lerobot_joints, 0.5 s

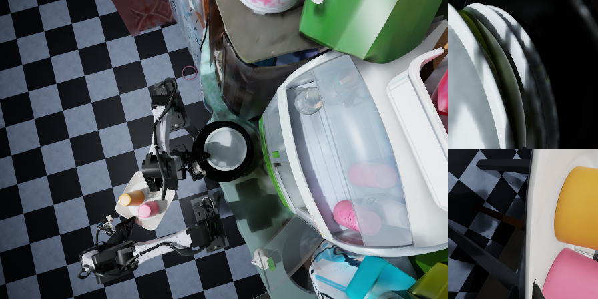R joints 177 174 128 -81 33 56, -359 -155 125, 54 50 -68, 49 46 74, 8. L joints -104 158 44 20 -49 -13, 75 27 75, 75 -14 -65, -66 -1 -75, 9. Camera 130 -69 1233, 3 9 -100, 95 -32 0
{"right_j1.pos": 177.3, "right_j2.pos": 174.3, "right_j3.pos": 127.8, "right_j4.pos": -81.4, "right_j5.pos": 32.8, "right_j6.pos": 55.7, "right_grip.pos": 9, "left_j1.pos": -103.9, "left_j2.pos": 157.9, "left_j3.pos": 44.1, "left_j4.pos": 19.6, "left_j5.pos": -48.8, "left_j6.pos": -12.7, "left_grip.pos": 10}

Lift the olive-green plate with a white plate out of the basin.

{"right_j1.pos": 177.3, "right_j2.pos": 174.3, "right_j3.pos": 127.8, "right_j4.pos": -81.4, "right_j5.pos": 32.8, "right_j6.pos": 55.7, "right_grip.pos": 0, "left_j1.pos": -105.7, "left_j2.pos": 152.2, "left_j3.pos": 43.8, "left_j4.pos": 9.6, "left_j5.pos": -50.8, "left_j6.pos": -17.9, "left_grip.pos": 0}
